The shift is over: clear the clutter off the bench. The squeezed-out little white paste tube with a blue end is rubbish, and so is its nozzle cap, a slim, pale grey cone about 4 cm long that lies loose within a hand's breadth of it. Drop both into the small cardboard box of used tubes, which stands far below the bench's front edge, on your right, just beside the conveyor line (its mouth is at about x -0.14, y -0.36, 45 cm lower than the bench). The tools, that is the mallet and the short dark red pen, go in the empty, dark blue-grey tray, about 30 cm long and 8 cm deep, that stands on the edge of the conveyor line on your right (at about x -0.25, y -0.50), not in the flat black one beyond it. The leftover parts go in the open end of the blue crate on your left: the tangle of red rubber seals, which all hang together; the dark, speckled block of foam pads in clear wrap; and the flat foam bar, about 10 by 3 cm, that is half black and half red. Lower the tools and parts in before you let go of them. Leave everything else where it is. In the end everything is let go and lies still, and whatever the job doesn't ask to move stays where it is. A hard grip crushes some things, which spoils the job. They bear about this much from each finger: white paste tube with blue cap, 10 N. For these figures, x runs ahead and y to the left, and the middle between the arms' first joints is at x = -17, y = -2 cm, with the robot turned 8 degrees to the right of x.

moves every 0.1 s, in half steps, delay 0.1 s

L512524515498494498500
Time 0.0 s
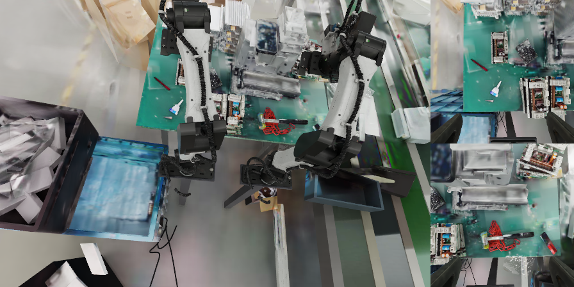C564 R609640385506588548600498493094 L507639387503588548600500495094

L522548530494488497500
L529564541493484495500
L528566551496480497500
L525564557498476496500
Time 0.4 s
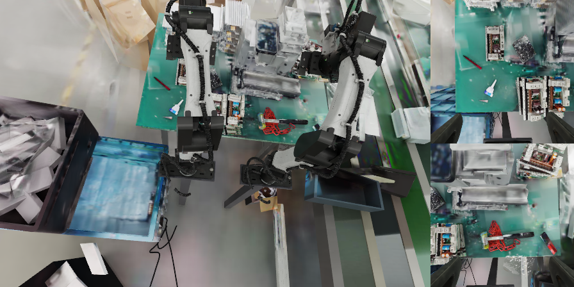C564 R609640385506588548600498493094 L511649390504591542600497498094

L523562558498474498500
L525562559498472498500
L525564559498472498500
L525564557500472498500
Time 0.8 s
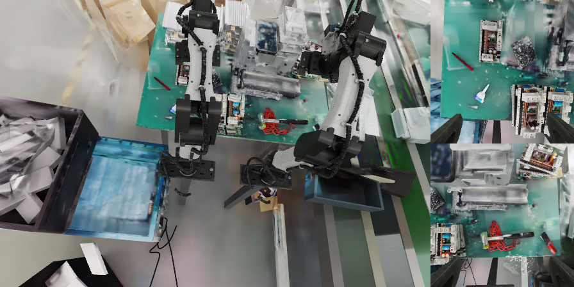C564 R609640385506588548600498493094 L517660397502593537600495507094

L525566555500472498500
L527566555498472498500
L527564555498474498500
L527568555498474498500
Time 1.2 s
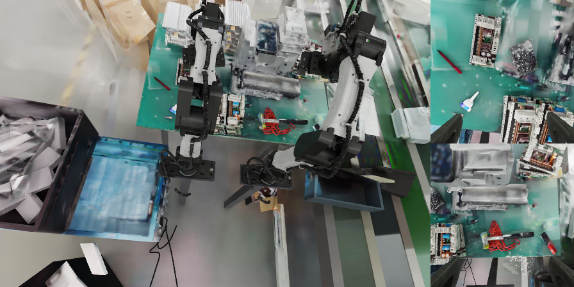C564 R609640385506588548600498493094 L522672405500594533598494518094

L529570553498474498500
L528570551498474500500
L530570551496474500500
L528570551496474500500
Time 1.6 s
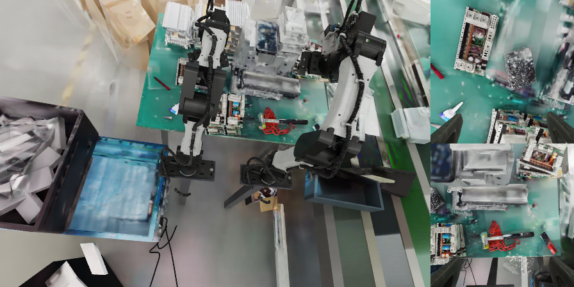C564 R609640385506588548600498493094 L527683411498596529596494528094

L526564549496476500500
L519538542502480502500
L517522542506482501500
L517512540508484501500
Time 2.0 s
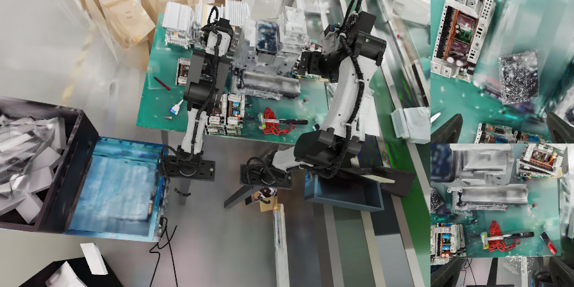C564 R609640385506588548600498493094 L530695415496597523593495537094

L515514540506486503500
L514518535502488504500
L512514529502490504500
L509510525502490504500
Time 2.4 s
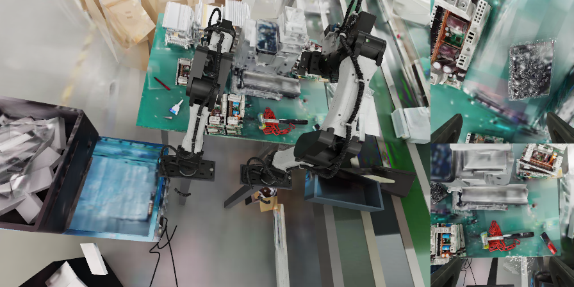C564 R609640385506588548600498493094 L532699419495597523591495541094

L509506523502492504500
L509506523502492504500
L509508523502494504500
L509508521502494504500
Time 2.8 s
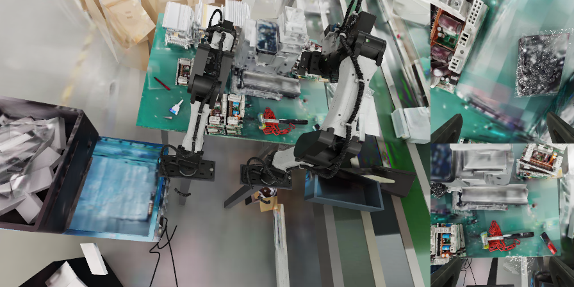C564 R609640385506588548600498493094 L533700420495597523590495544094

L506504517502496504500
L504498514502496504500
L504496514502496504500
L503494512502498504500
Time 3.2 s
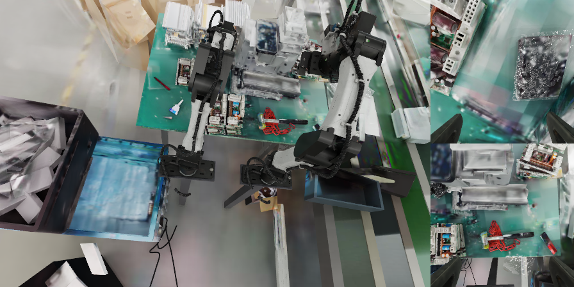C564 R609640385506588548600498493094 L534702421494597522589495545094

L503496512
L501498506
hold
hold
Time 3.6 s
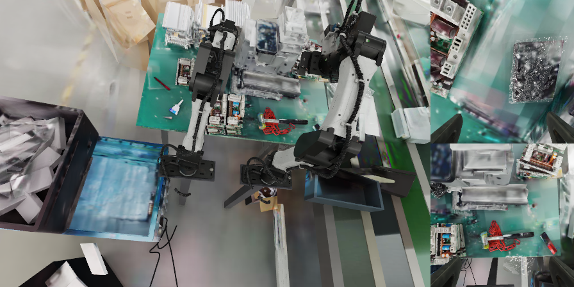C564 R609640385506588548600498493094 L534701423493597524589495545094

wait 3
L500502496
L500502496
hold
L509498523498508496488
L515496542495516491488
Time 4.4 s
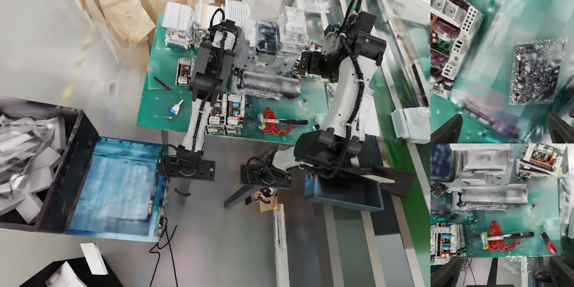C564 R609640385506588548600498493094 L534701424492597523589496546089

L521496554495520489493
L514500531493518489500
L510504515490518487500
L507504511490516487500
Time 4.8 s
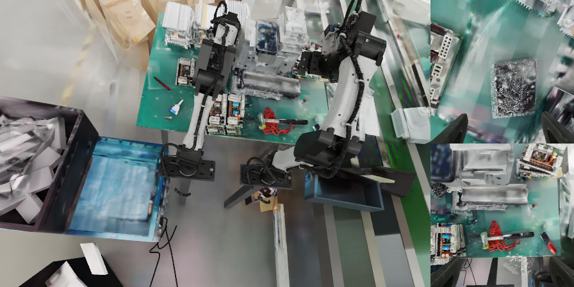C564 R609640385506588548600498493094 L538700432496597524592494539082

L506502517492516487500
L508502517492516487500
L508502513493516489500
L508504517494514487500
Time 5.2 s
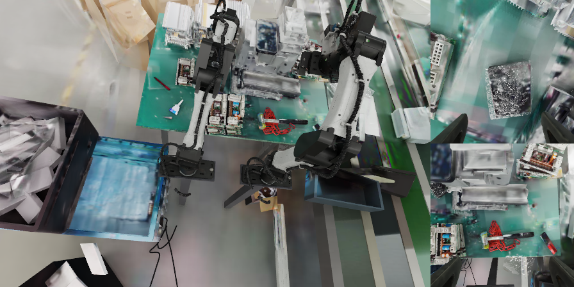C564 R609640385506588548600498493094 L538699434499598519593494536082

L511508527500516486500
L513510537504516485500
L513512543506516485500
L514514545508516485500
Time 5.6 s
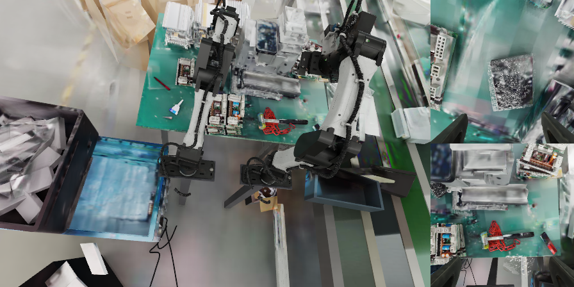C564 R609640385506588548600498493094 L538698432500599514593496536082

L514518547512516484500
L514520551514514486500
L514520551516514486500
L514520551516514486500
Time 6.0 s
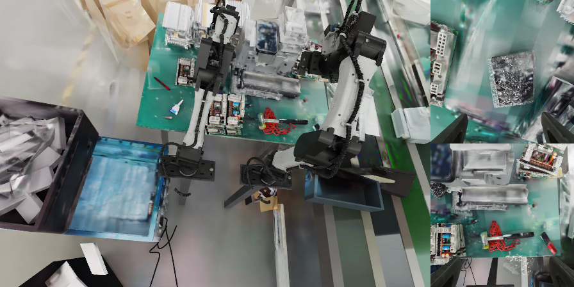C564 R609640385506588548600498493094 L538697432500599512593496535082

L514520551516514486500
L514520551516514486500
L514520551516514486500
L514520551516514486500
L514520551516514486500
L514520551516514486500
L514520551516514486500
L514520551516514486500
L500500500500500500500
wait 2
L499502504
L497504510514504498500
L496508515526508497500
L494510519536512498500
L496494531546516498500
L500470546554516497500
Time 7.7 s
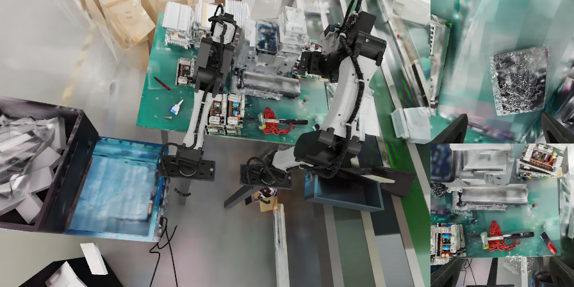C564 R609640385506588548600498493094 L537706429500599516594495532082

L501458554558516497500
L503460556554514497500
L504468550546512500500
L506472548540510499500
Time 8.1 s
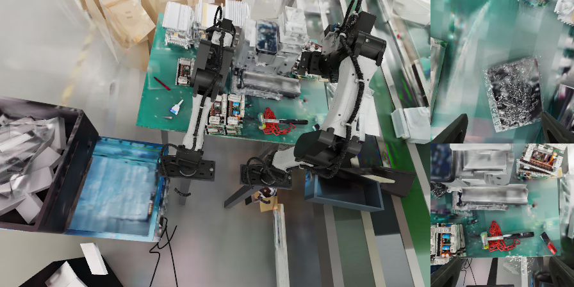C564 R609640385506588548600498493094 L537706434502594534596489526082

L504468536532508500500
L506464532530508500500
L508464529530508500500
L507468527530508500500
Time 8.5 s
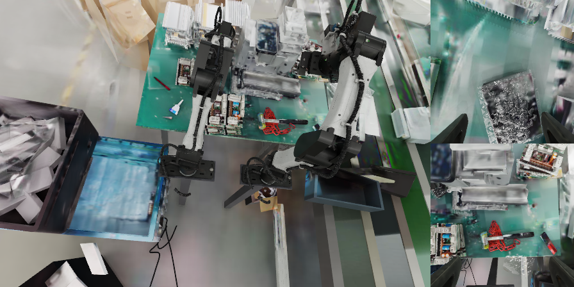C564 R609640385506588548600498493094 L537708437502591541596487523082

L509468525530510500500
L511462523528508501500
L510458519524508499500
L508454517520506500500
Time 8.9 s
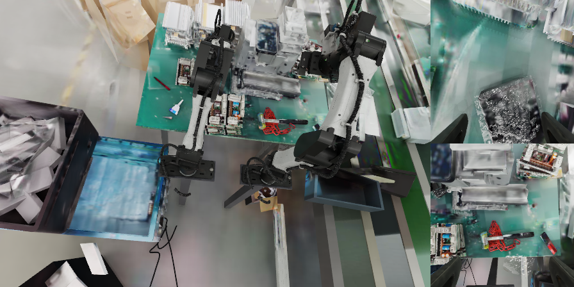C564 R609640385506588548600498493094 L538709439503589546597486521082

L506454513518506500500
L505456509516506500500
L505456509516506500500
L505462509514504498500
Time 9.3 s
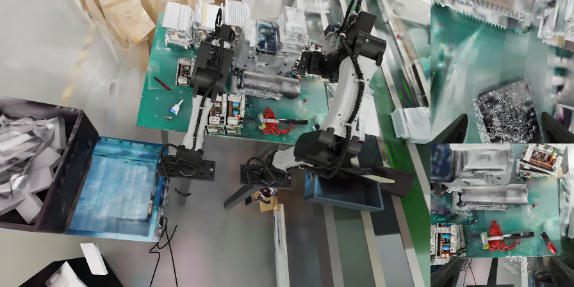C564 R609640385506588548600498493094 L538707440503587549597486519082

L505476505510502499500
L502494502
L500506496
L500508496
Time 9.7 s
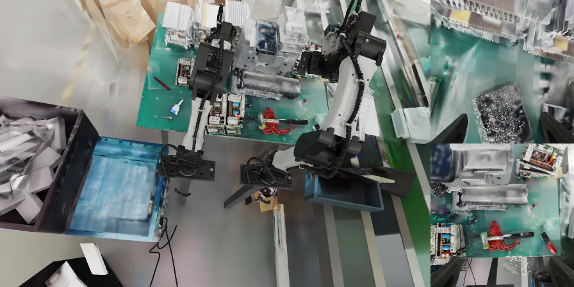C564 R609640385506588548600498493094 L539703441504584553597484517082

L500504498
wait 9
L500516500
L500526500
L500538502
L500544504
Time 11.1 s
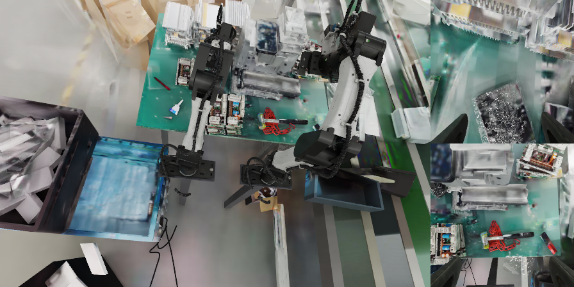C564 R609640385506588548600498493094 L538704440504584553597484517082

L501550506
L501560506
L500554504
L500542502
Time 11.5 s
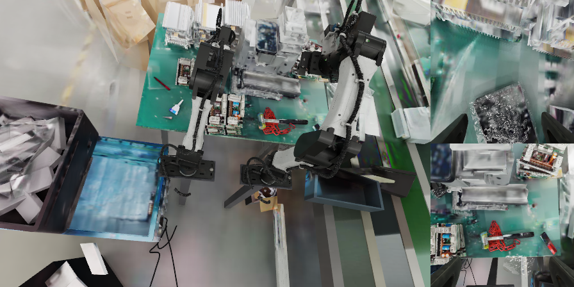C564 R609640385506588548600498493094 L539708441504584554597484517082

L500530502
L500526502
L500526500496500500494
L500528500496500500494
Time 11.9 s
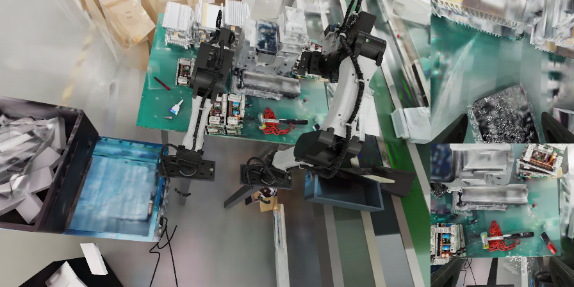C564 R609640385506588548600498493094 L539709441505584555597484517080

L500526498496500500488
L500518498496500500488
L500508498498500500488
L496506497498500500488
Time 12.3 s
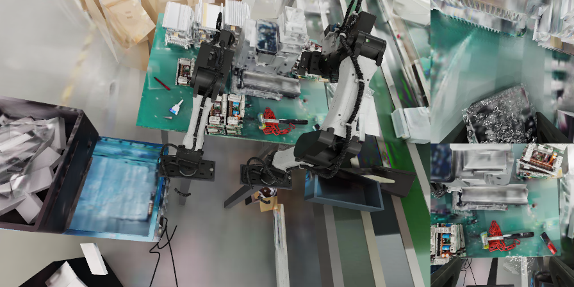C564 R609640385506588548600498493094 L539711441505584554597484517066

L496506497498500500488
L496506497498500500488
L498504496498500500494
L498504496498500500494
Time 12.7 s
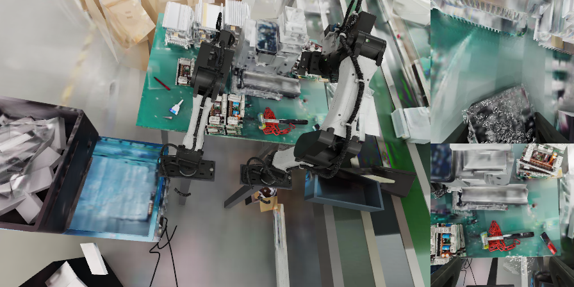C564 R609640385506588548600498493094 L539712441504584554597484517065

L491478489498500500494
L484452482498500500504
L480428472
L475404465
L480410472
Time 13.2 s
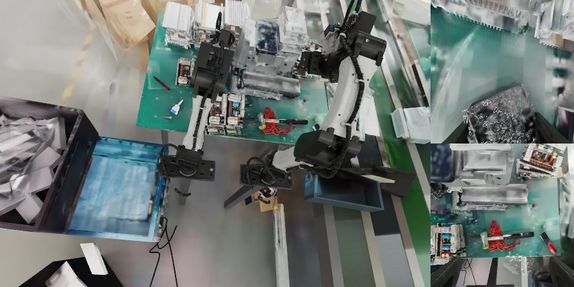C564 R609640385506588548600498493094 L538709439504586552597485517065

L488426485
L495448493
L498460496
L498456500506502497500
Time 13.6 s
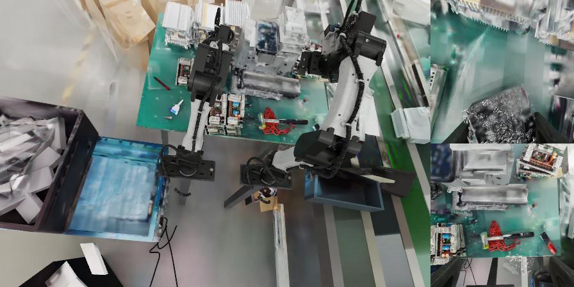C564 R609640385506588548600498493094 L536705436503586550597486518065

L500456504508502497500
L503462508508502497500
L503474508506502497500
L505490507
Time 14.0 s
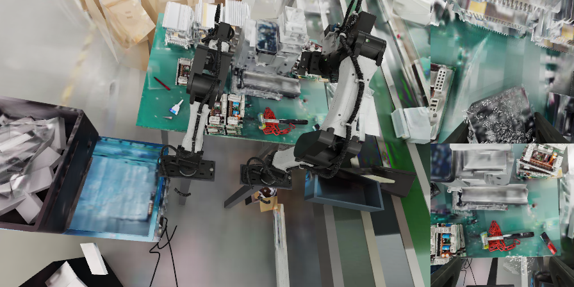C564 R609640385506588548600498493094 L535700436503585553597486517065

L503496506
L503494508
L503498506
L502500504
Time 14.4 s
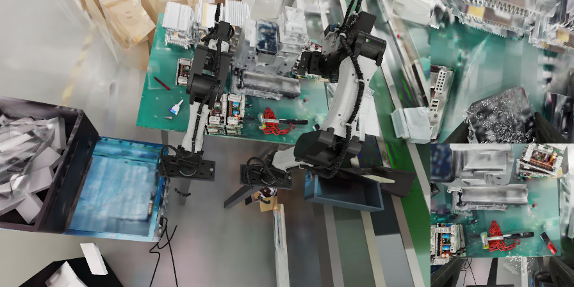C564 R609640385506588548600498493094 L536699437504585553597485517065

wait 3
L476496485498494498500
L452492468496488497500
L431488450493482495500
L441492445494484497500
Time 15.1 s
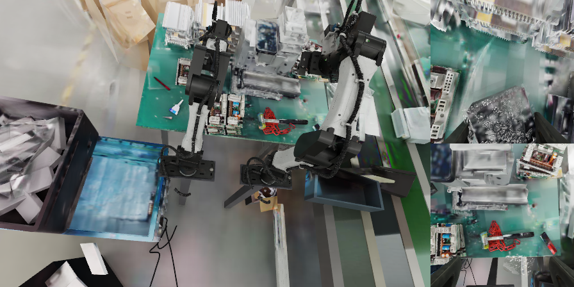C564 R609640385506588548600498493094 L530697436503584554596484521065

L446500436489484495500
L447510430487484496500
L440516421485482494500
L447514432485484494500
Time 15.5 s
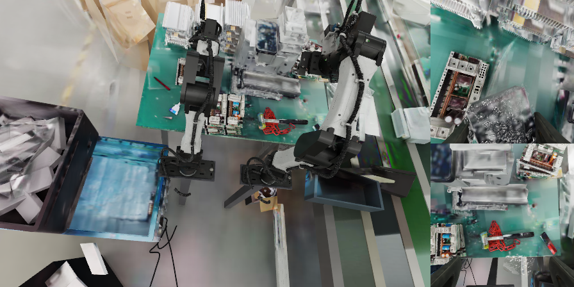C564 R609640385506588548600498493094 L520694428500585553594483528064

L449514432487484494500
L453516427487484494500
L445520412485482492500
L457518427487484494500
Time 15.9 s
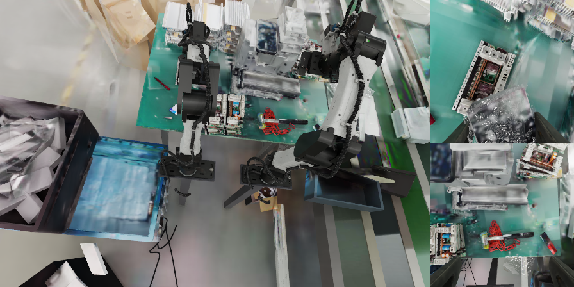C564 R609640385506588548600498493094 L511693420497586550591481536064

L459520427487484494500
L460524422487484494500
L451528409485482492500
L460524422487486494500
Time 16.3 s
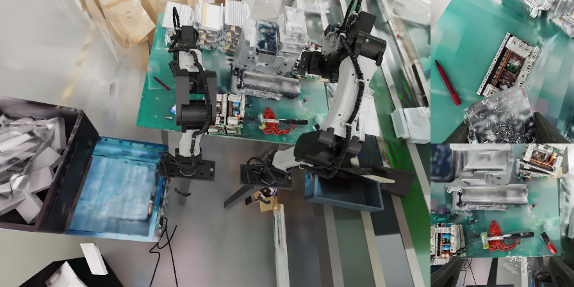C564 R609640385506588548600498493094 L502692411495587548587480545064

L464524424487488494500
L468530419487488494500
L460534408485486494500
L470532421487490494500
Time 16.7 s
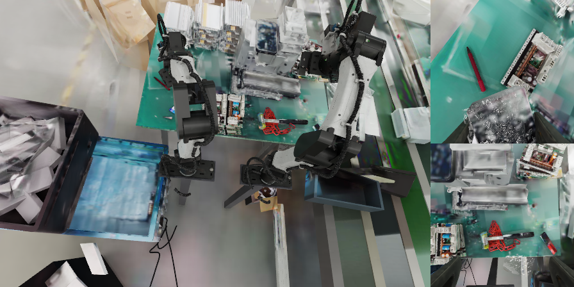C564 R609640385506588548600498493094 L493693401492588546582479554064

L472532423487492494500
L474536419487492494500
L468540405485488494500
L480536420487492494500
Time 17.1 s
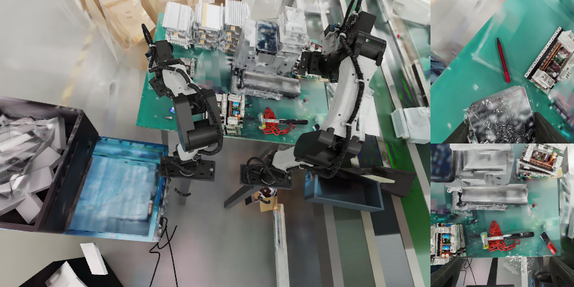C564 R609640385506588548600498493094 L486694391489589544577479561064

L484536421489494493500
L484538417489494493500
L478544406487490492500
L488538423489494491500
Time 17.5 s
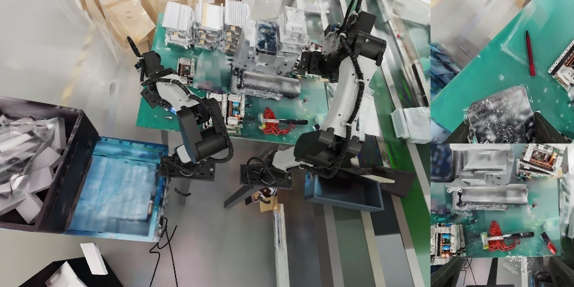C564 R609640385506588548600498493094 L479696380486590542571480567064

L491540425489496491500
L490542421489496491500
L485544409489492491500
L495540426491496491500
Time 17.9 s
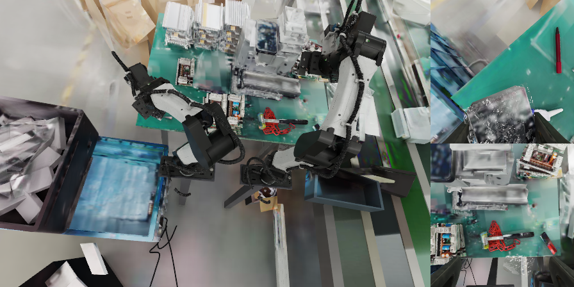C564 R609640385506588548600498493094 L472698369483591539566481573064

L497542430491496489500
L497544426493496489500
L489548415493492489500
L502544431493496489500
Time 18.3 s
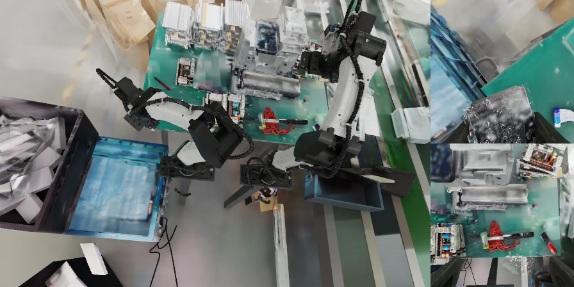C564 R609640385506588548600498493094 L466701358481591535559482579064

L503546439495500489500
L501554439495498489500
L495564428494494487500
L501560445495498489500
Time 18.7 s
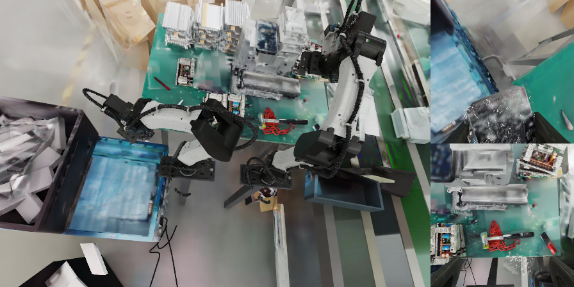C564 R609640385506588548600498493094 L462705347480593532553483583064

L498562454497500492500
L495568456499498494500
L489580447501494492500
L495568460501496492500
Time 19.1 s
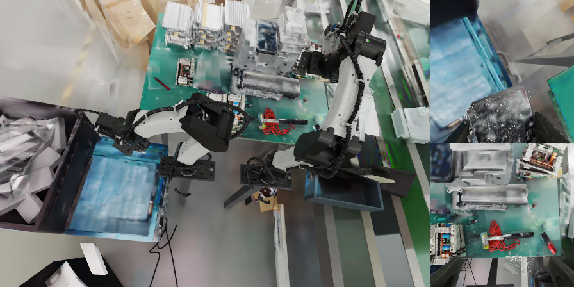C564 R609640385506588548600498493094 L458712339480593529549484586064

L496570468501498496500
L495576472502498498500
L498590466501494496500
L503576473501494496500
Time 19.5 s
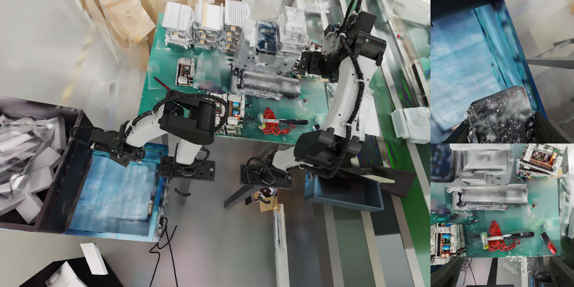C564 R609640385506588548600498493094 L454723331480594527543484589064

L502574482502496500500
L498580486502496500500
L504598481504494498500
L510582487504494498500
